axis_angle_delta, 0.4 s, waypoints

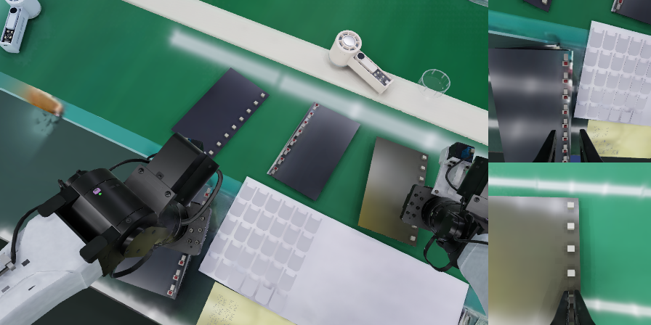R 306 -343 38, 49 -9 -87, -28 -96 -5, 7. L 221 65 129, 20 -12 -97, -23 -97 8, 25. Camera 98 -30 699, 37 2 -93, 5 -100 0

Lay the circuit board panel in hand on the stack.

right position: 2.2 6.3 6.2; rotation: 0.89 -0.46 0.05 20.0; gripper: 0.0
left position: 1.6 0.1 2.6; rotation: -0.87 0.10 0.49 20.9; gripper: 3.6
